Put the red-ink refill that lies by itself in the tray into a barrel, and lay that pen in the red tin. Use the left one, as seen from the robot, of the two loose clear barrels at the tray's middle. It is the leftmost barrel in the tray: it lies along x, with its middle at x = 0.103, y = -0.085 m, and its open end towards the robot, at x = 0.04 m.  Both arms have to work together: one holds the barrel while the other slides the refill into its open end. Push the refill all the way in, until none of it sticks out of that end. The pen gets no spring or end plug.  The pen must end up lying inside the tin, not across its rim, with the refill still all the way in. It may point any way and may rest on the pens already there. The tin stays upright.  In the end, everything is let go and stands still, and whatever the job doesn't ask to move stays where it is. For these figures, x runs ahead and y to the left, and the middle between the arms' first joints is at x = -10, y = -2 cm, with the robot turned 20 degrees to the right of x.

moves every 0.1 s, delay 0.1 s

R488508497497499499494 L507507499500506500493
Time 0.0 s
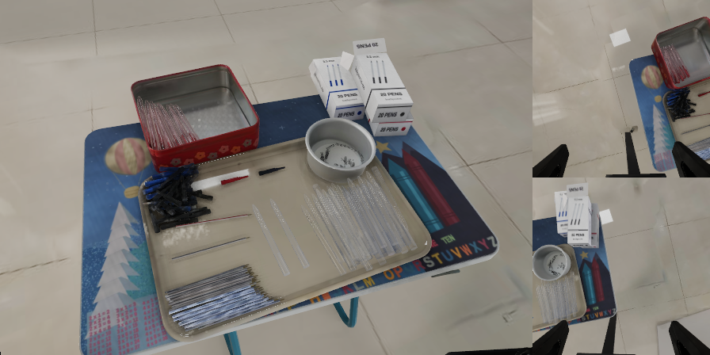C551 R593549345497588548600498508095 L415551335496589546600502505095

R475517495495497499494 L514515498500512500493
R473519494494497499500 L516515497501514500500
R471519492494498499492 L520511498503516499492
R472516492495500498492 L521507500505517499492
R467520490495499498500 L522509499504519499495
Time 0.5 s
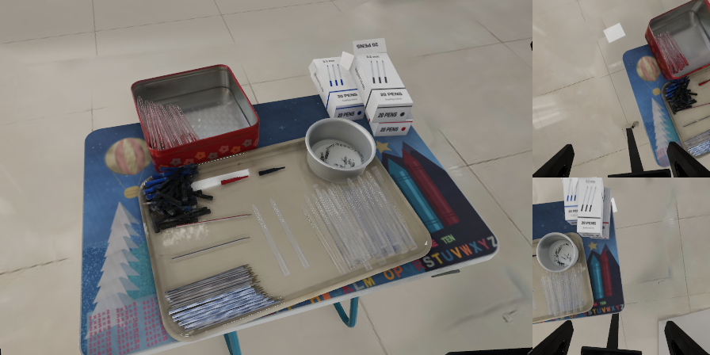C551 R582557344495592540599498516083 L419559334502590544600501493081

R467522490494500497492 L523511499504520499492
R468522490494500497492 L523512499504520499492
R468521491494501497495 L524512499504520499500
R468524492493501497492 L524511500504520499492
R467527493492501497492 L524511500504520498492
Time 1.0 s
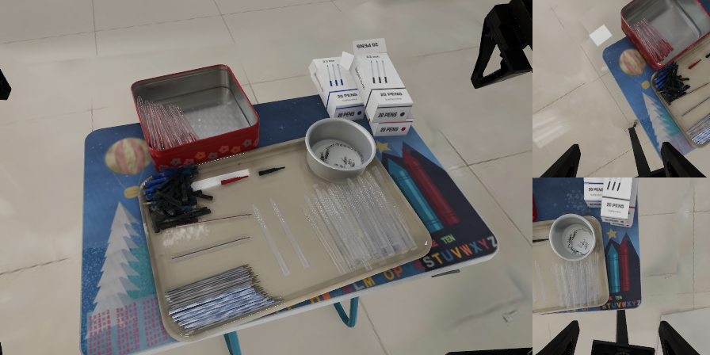C551 R567565340496595531597497522072 L426566333511590542596501472071

R468527493492501497500 L523511499504520498500
R467526493492500497492 L523512498504520498492
R467526492492500497492 L524511498504520498492
R467526492492499497500 L525511498504520498500
R467527491492499497492 L525511498504520498492
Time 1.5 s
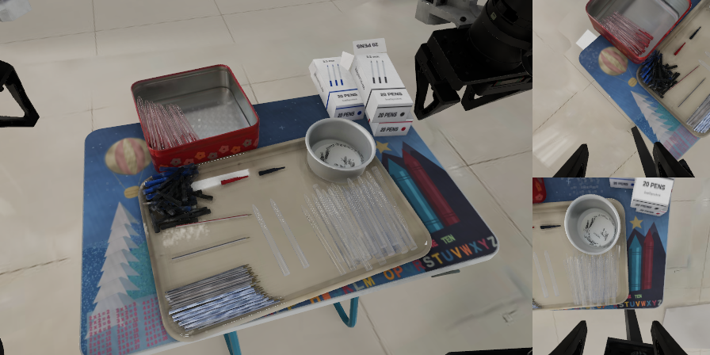C551 R552575337497598521596497527061 L433573332521590538588500452059

R466527490492499496492 L524512498504520497492
R466527490491499496495 L524511498504519497500
R466527489491499497492 L524511498504519497492
R465525490491499498492 L525511497504520497492
R463521491492498499500 L524512497503520497500
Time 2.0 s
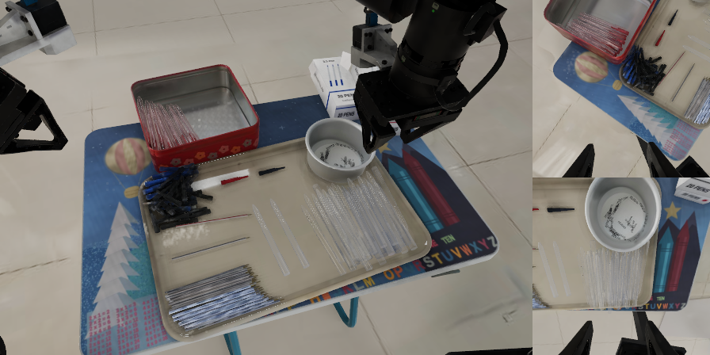C551 R538587334502600510595495532047 L440580331529590534576500435045

R461520491492498499492 L524512497503519497492
R461521490492497499492 L524513497503519497492
R462521489491497498495 L524515497502519496500
R463522489491498498493 L524516497501519496492
R463523489491498498493 L524515497501520496492
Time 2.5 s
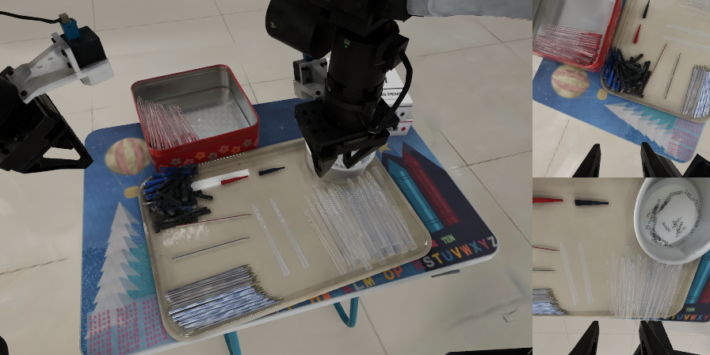C551 R521598333503600500593497538035 L448588330537589527559500419033

R466525487491498498500 L524515497501520496500
R468526488493498498494 L524514496501519496492
R473525489495499498494 L522513496501518496493
R477522491496500499500 L520511495501516496500
R481518493497500499500 L517509496501513496500
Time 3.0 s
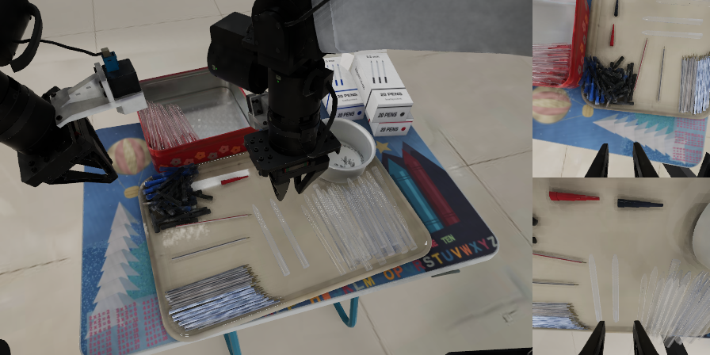C551 R510607330505600494591498540028 L454594330541589520543500410024

R485514494 L515506496500511496500
R488512494 L515506496500511496492
R491510494 L515506495500510496492
R492509494 L515507494499510496500
R493509495 L514506494499509496500
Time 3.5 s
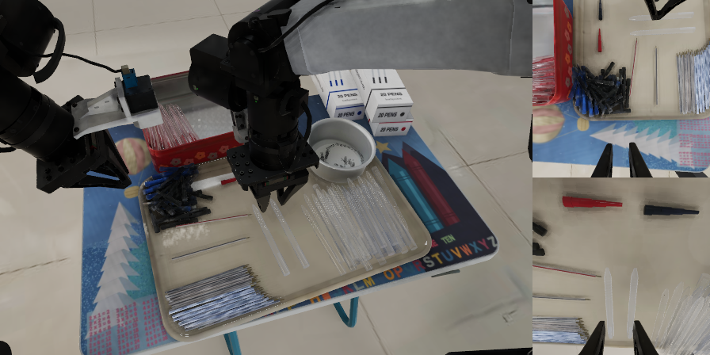C551 R505612330504600494592499540028 L458597329544589516533501406017

R494509494498500498500 L513506495499509496500
R494509494498500498500 L513506494499509496500
R494509494498500498500 L513506494498509496500
R496506494498500498500 L511504494498507496500
R498504494498500498500 L509502494498505496500
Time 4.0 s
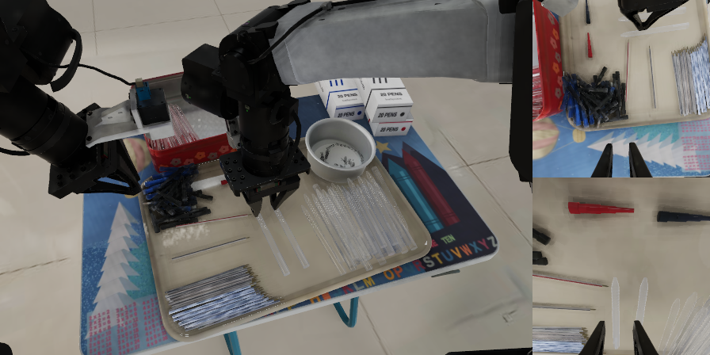C551 R503615330504600494592499540028 L461600329545588513525501403017

R499502494498500498500 L507499494498504496500
R500502494498500498500 L507499494498504496500
R500502494497499498500 L507499494498503496500
R500502494497499498500 L506499494498503496500
R501502494497499498500 L506499494498503496500
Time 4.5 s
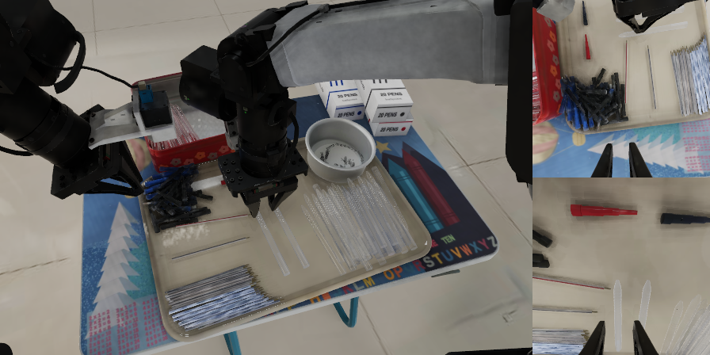C551 R503615330503600494592500540028 L461600329545588513524502403017

R501502494498499497500 L506499493497503497500
R502502494498499497500 L506499493497502497500
R502502494498499497500 L506499494497502497500
R502502494498499497500 L506499494497502497500
R502502494498499497500 L505499494497502497500
R502502494498499497500 L505499494497502497500
R502502494498499497500 L506499494497502497500
R503501495498500498500 L506499494497502497500
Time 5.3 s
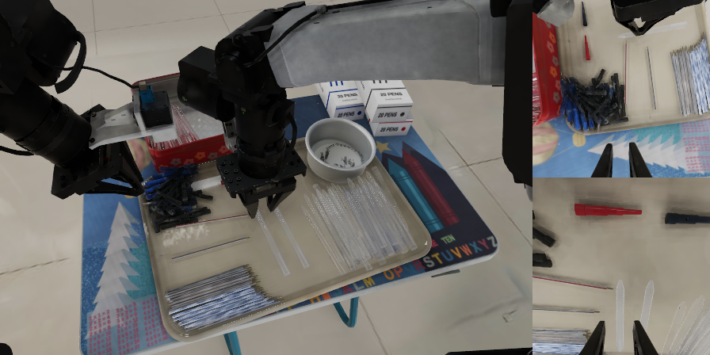C551 R502616329504600493592499540028 L461600329545588513524502403017

R503500497 L505499494497502497500
R503500498 L505499494497502497500
R503500498 L505499494497502497500
R502500498 L505499494497502497500
R503500498 L505499494497502497500
R503500498 L505499494498502497500
R502500498 L504498496498501497500
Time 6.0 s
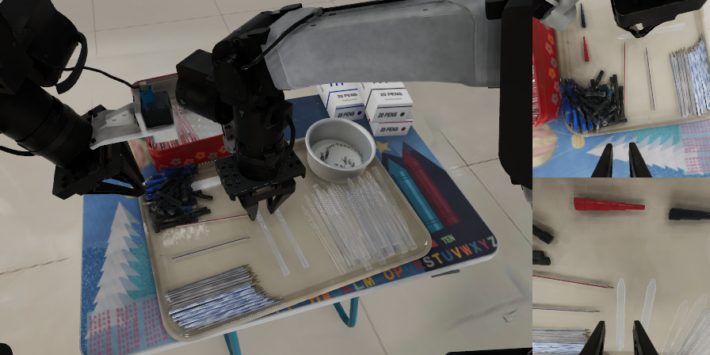C551 R502616329504600493591499541028 L462600329547588512523501403017

R502500498 L503499497
R502500498 L502499497
R502500498 L501499498
R503500498 L501500498
R502500499
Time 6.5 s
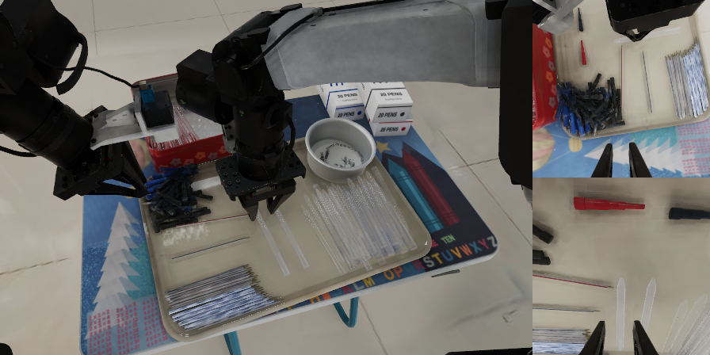C551 R502616329505600493591499540028 L462599329548587511522500403017

R502500499
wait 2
R500505502
R499510504
R499510504
R498511505
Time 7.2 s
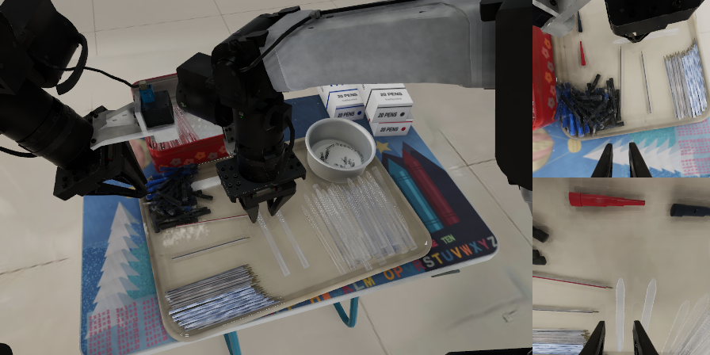C551 R503618328506599491591498540028 L463599328548587511522499403017

R498510506
R498509506
R499511505
R501512503
R502511502
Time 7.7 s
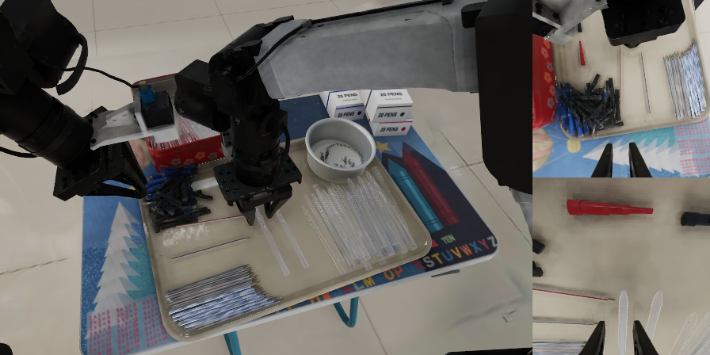C551 R501620329505600492591499540028 L463599328548587510522499403017

R504512501
R505512501
R505510501
R504507501
R502505502
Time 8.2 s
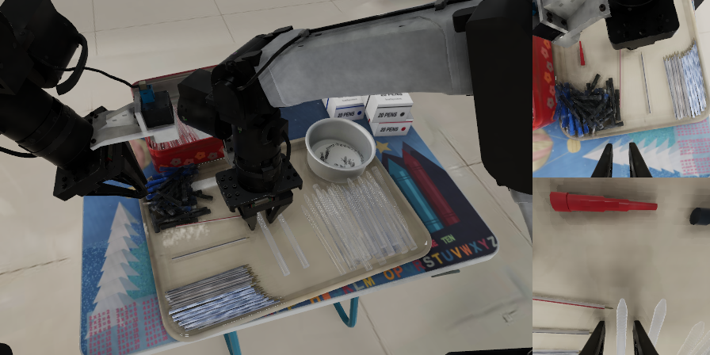C551 R502622329505600492591499540028 L463599328548587510522499403017

R503505502
R503504502
R504504502
R504504501
R504504501
R503504501
R504504502
R504504502
R504504502
R503504501
R502503501
R500500500
R500500500500499500495
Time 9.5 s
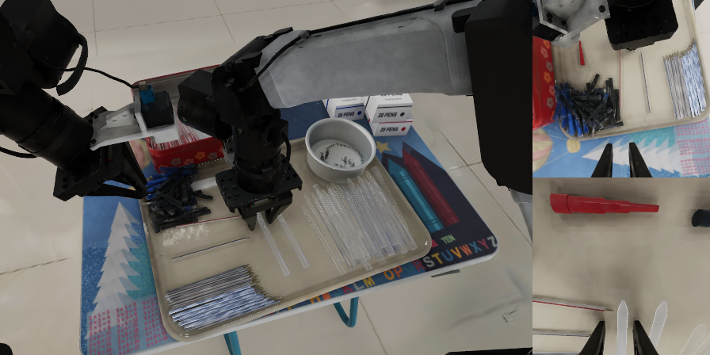C551 R502622329505600492591499540028 L463600328548587510522499403017

R500500501500499500495
R501500502500500500494
R501500502500500500494
R501500501500500500494
R501500501500500500494
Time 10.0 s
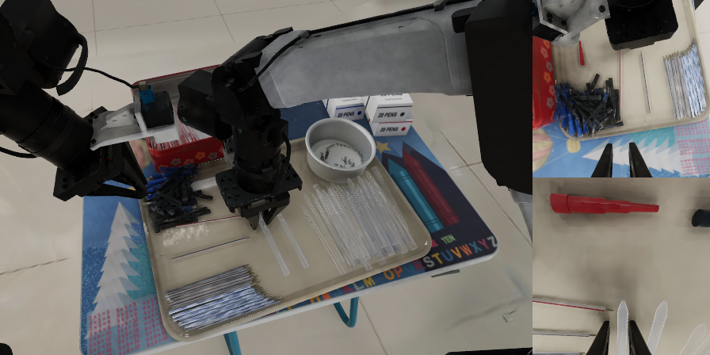C551 R502622329505600492591499540018 L463600328548587510522499403017

R501500502500500499494
R501500501500500499494
R501500502500500500495
R501500502
hold
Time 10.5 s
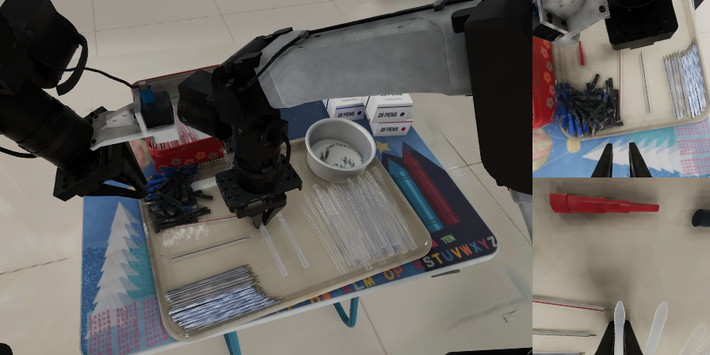C551 R502622329505600492591499540010 L463600328548587510522499403017

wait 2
R501489503500504500500
R501479503500508500500
R503471504500516500500
R506467506500522500500
R512470507500526500500 L501501501
R514470507501528501500 L503503501
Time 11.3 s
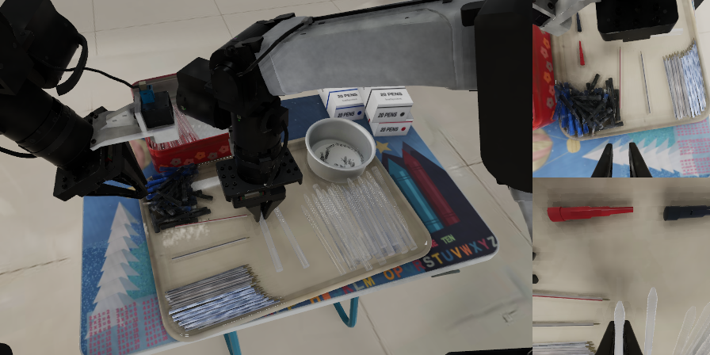C551 R503618330506599490597497525010 L463600328548587510522499403017

R515471507502529502500 L506506501
R515472507502529502500 L508507502
R517476506501529501500 L510508505
R517479506501530501500 L511509507
R518480505501530501500 L513511508
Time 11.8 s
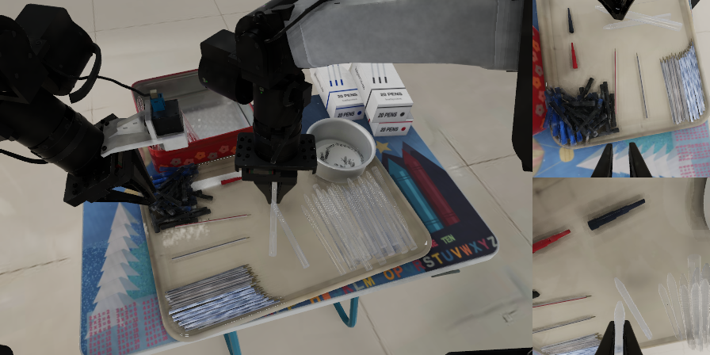C551 R508613334503599489600497491010 L466603327549587508520497402017

R517479505501530501500 L513512508
R516478506502529502500 L514513510503498501500
R516478506502529502500 L513513511503498501500
R517479505502529501500 L513513512503498502500
R516480506502529502500 L513513513503497502500
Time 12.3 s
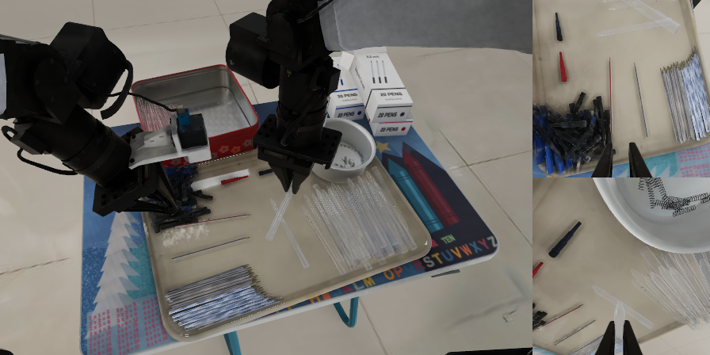C551 R514609336500599489591496458010 L472608327550587506519496402017

R516481506502530502500 L513513513504497502500
R516483506502530501500 L512513513504497502500
R515485507502530502500 L511512513504497501500
R514487507503528502500 L510510513504497501500
R511488505503521502500 L507507511504497501500
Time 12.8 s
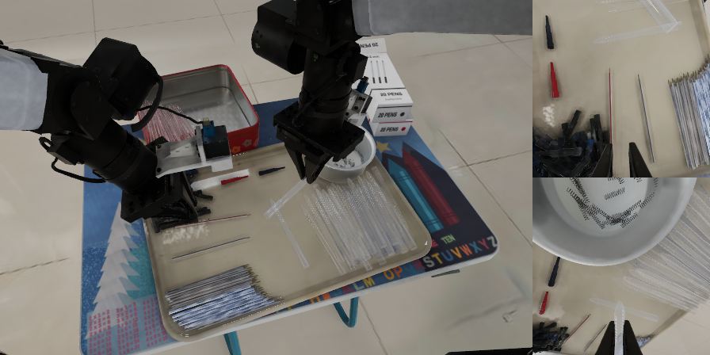C551 R520606338497599490571495429009 L478613329549587506519496402017

R508489505503519502500 L505505511504497502500
R507491505503518502500 L504504510503497502500
R509493505503518502500 L503505510503498502500
R508492504503515502500 L502504509503498502500
R507491505503514502500 L502503509503498501500
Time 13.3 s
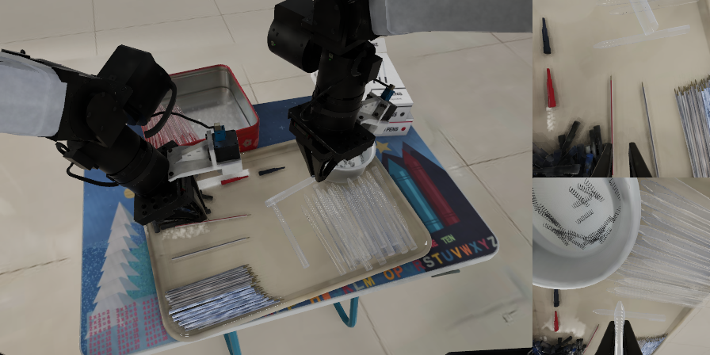C551 R523607339496599490554494416009 L480615329549587506520496402017

R507491505504515502500 L503503509503498501500
R508492505503515502500 L503504508503498501500
R507491504503511502500 L502503507503498502500
R504490504504507502500 L500501507503498502500
R502489502504504502500 L499501507503498502500
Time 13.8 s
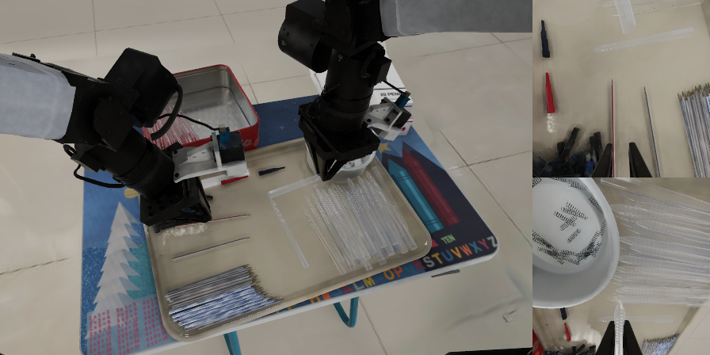C551 R524608341495600492543495410009 L481616330549587507520496402016

R502489501503503502500 L498501507503498502500
R502489501503502502500 L498501507503498502500
R502490501503502501500 L498501507503499502500
R502490501503501502500 L498501507503499502500
R502489501503501502500 L498501506503499502500
R502490501503501502500 L498501506503499502500
R502490501503501501500 L498500506503499502500
R502490501503501501500 L498500506503499502500
R502490500503501501500 L498500506503499502500
R502489501503501501500 L499500506503499501500
R503489501503501501500 L503505507503499502500
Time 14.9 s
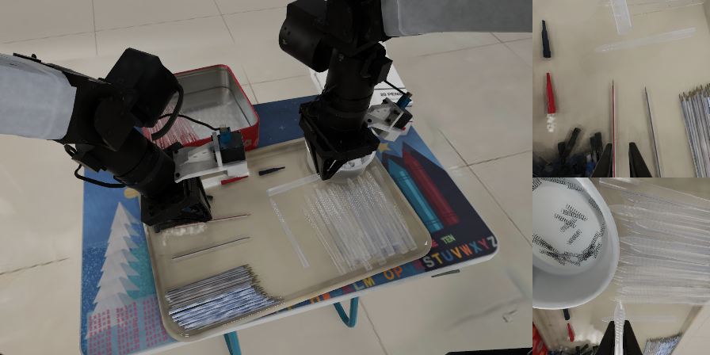C551 R524608341494600492541495409009 L481616330549587508520497402016

R503490501503501501500 L508510508
R502490501503501501500 L510515507
R502489501503501501500 L508516508
R502490501503501501500 L504511508502497500500
R503490501503501501500 L501508507503497500500
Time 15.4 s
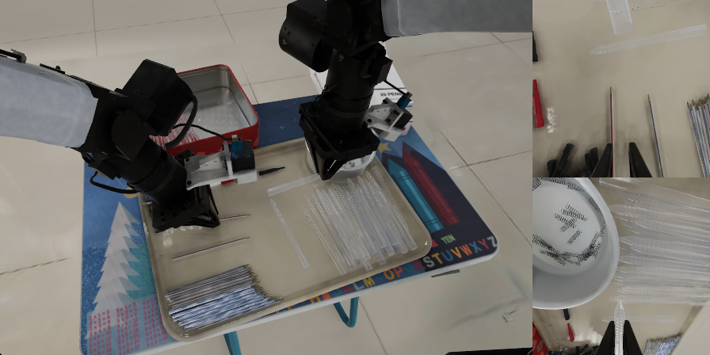C551 R524608341494600492541495409009 L484621330548588507520497402016

R503489501503501501500 L500507506503498500500
R503490501503501501500 L500506505503499500500
R502490501503501501500 L499506504
R502489501503501501500 L497507502
R502489501503501501500 L496508501
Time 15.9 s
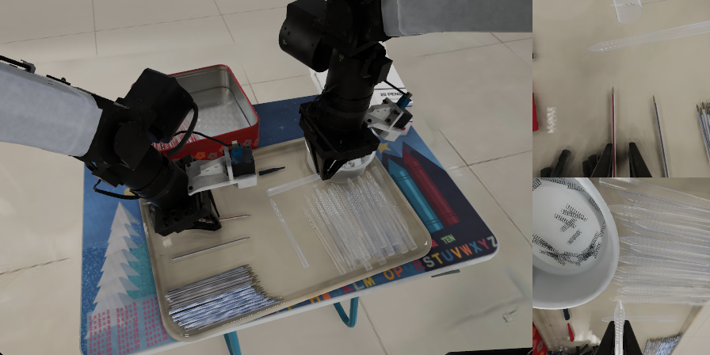C551 R524608341494600492541495409009 L484623331549587509520498402016

R503489501503501501500 L495510499
R503490501503501501500 L494510497
R503490501503501501500 L494510496499499503500
R502490501503501501500 L493510496498499504500
R502489501503501501500 L493510495498498504500
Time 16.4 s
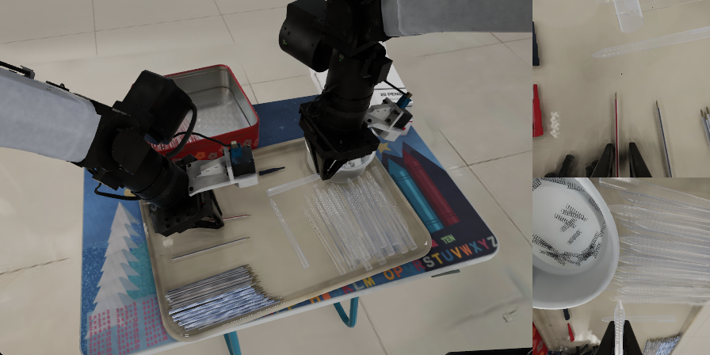C551 R524608341494600492541495409009 L485623332551585511520500402016

R502489501503501501500 L492510496498498504500
R503489501503501501500 L492510496498498504500
R503490501503501501500 L492510496498498504500
R502490501503501501500 L492510495498499504500
R502490501503501501500 L492510496498499504500
R502490501503501501500 L492510496498498504500
R503489501503501501500 L492510495498498504500
R503489501503501501500 L492510495498499504500
R502490501503501501500 L492510495498498504500
R502492500 L492510495497498504500
R503493500 L492510495497499504500
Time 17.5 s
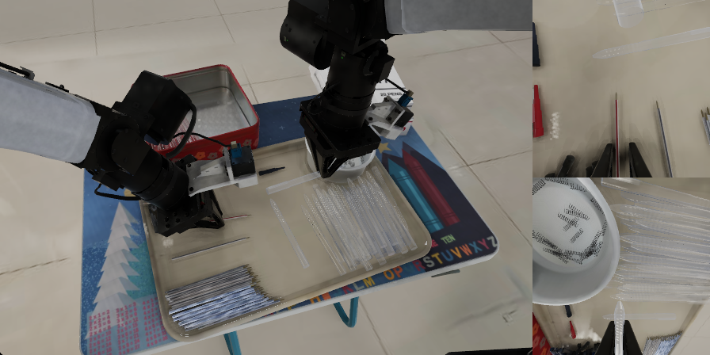C551 R524607341494600493541496409009 L485623332551585511520501402016

R503493500 L492510495497498505500
R503493501 L492510495497499505500
R503494500 L492510495497499504500
R503494500 L491510496497498504500
R503494500 L492510495497498505500
R503493501 L492510495497499504500
R503493501 L492510495497499504500
R502494501 L492510495497498504500
R502496501 L492510495497499504500
R502497501 L492510495497499505500
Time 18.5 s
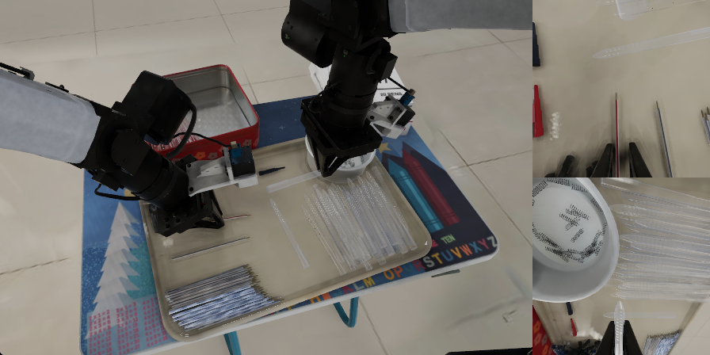C551 R524606341493600494541497409009 L485623332551585511520501402016

R502497500 L492510495497499505500
R502498500 L492510495497498504500
L492510495497498504500
L492510495497499504500
L492510495497499504500
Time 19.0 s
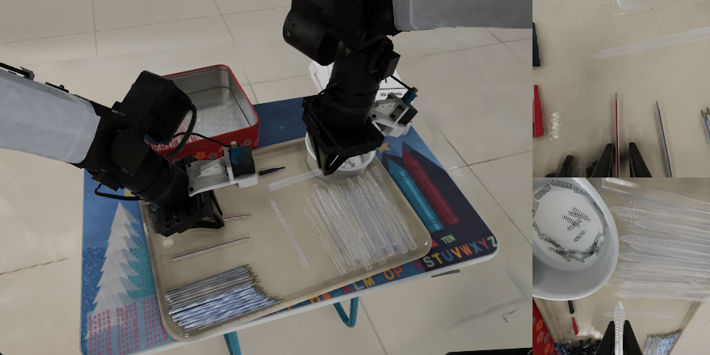C551 R525605341493600495541498409009 L485623332551585511520501402016

L492510495497499505500
L494508496497499504500
L496505498497498504500
L496505498497498504495
L495505499498498504495
L495505499498498504495
L496505499498499504495
L496505499498499504495
L496505498498499504495
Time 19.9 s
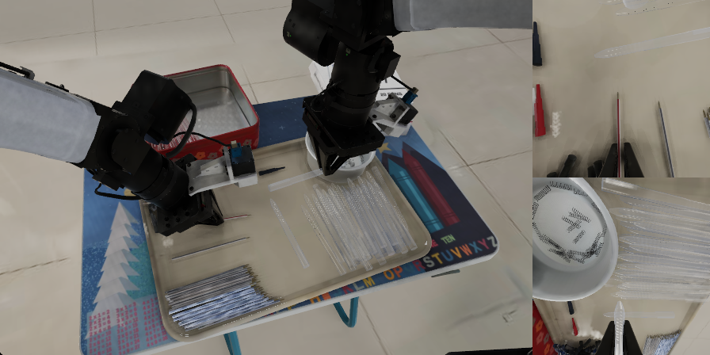C551 R525605341493600495541498409009 L485623332551585512520501402004

L496505498498499504500
L496505498498499503500
L496505498498499504500
L496505498498499504500
L500499494498499504500
L504493491498499504500
L503481488498498503500
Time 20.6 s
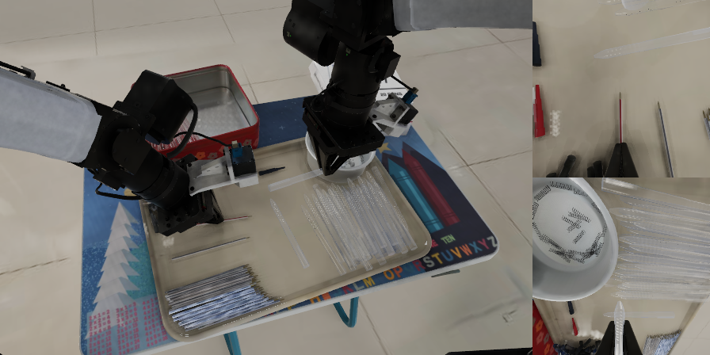C551 R525605341493600495541498409009 L486623331550586511520500402002

L499469489499497503500
L493455493500490502500
L491446497502483501500
L493452499501480501500
L495461500500480501500
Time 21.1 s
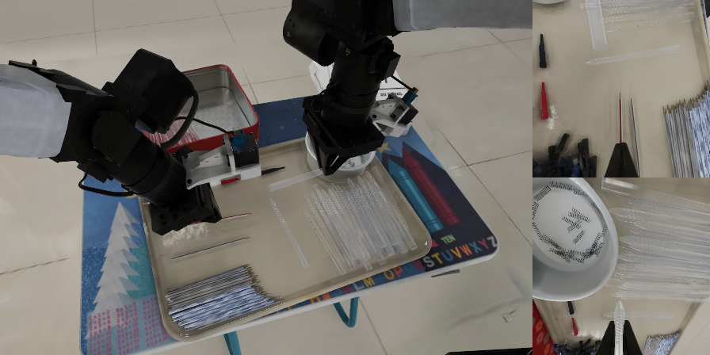C551 R525605341493600495541498409009 L485609326548586514529500404002

L499478504499484502500
L502489506500489502500
L504493509501493502500
L507493511502495501500
L508494513503496500500
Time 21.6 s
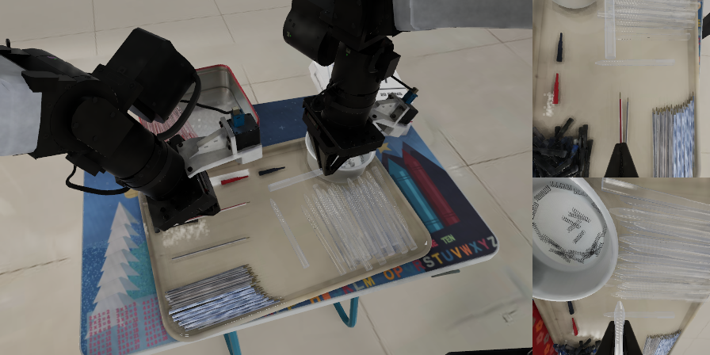C551 R525605341493600495541498409009 L486606325545588516539497408002

L506494512503497500500
L504493511504498499500
L504491512505498499500
L504490512505498499500
L504491512505498499500
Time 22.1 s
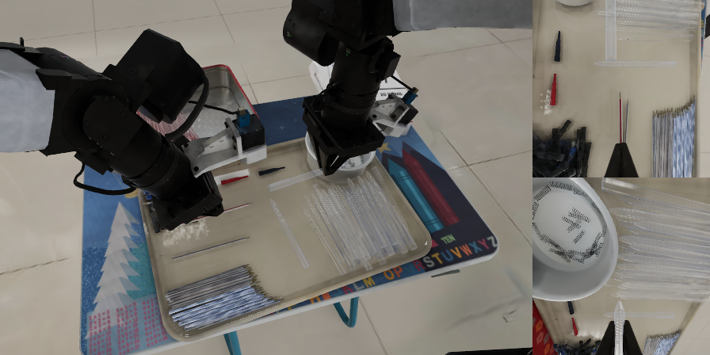C551 R525605341493600495541498409009 L486606325543589516540496409002

L504490512505498499500
L504490512505498499500
L504490511505498499500
L504491511505499499500
L504491511505499499500
L504491511505499499500
L504491511505499499500
L504491511505499499500
L507491512505499499500
L509492512504500499500
L508495509
L507498507501500500500
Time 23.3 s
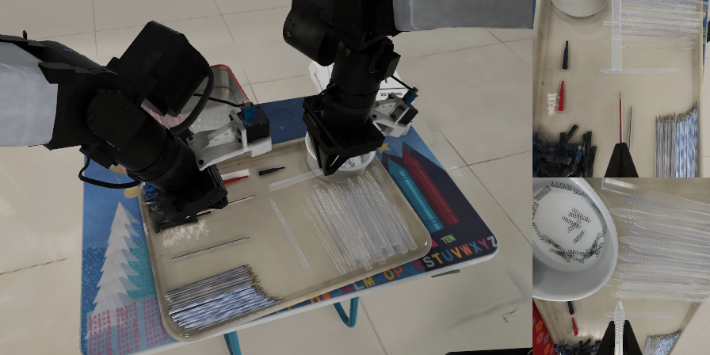C551 R525605341493600495541498409009 L488605327544588518540499408002

L507499506500501500500
L507498506
L504498504
L502498502
L502498501
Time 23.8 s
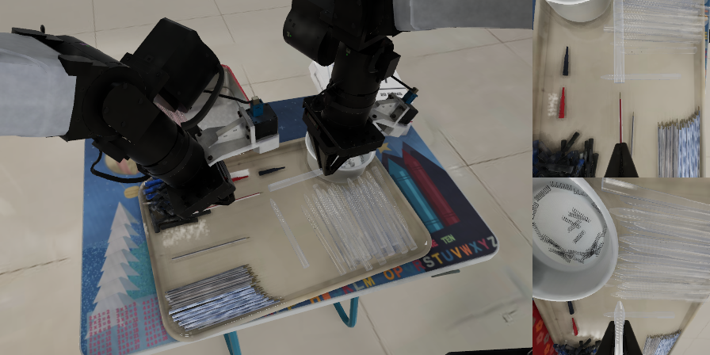C551 R525605341493600495541498409009 L490605328544588517539498408002

L502498501
L502498501
L501498502
L501498502
L501498502
L501498502
L501498502
L501498502
L501498502
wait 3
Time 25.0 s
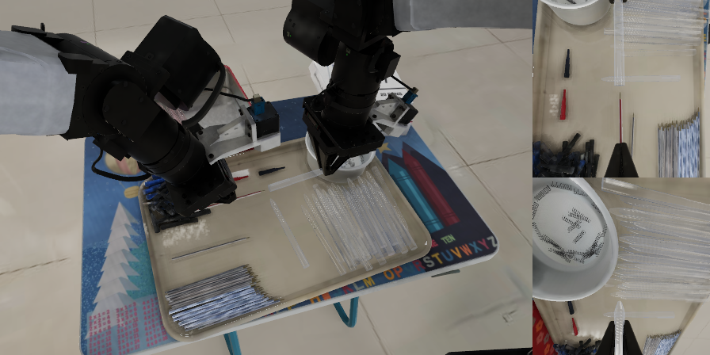C551 R525605341493600495541498409009 L490605329544588517539499408002

hold
L502500501
L503500501
L504500502
L505500502
L505499502500501500500
L506499502
L504499501
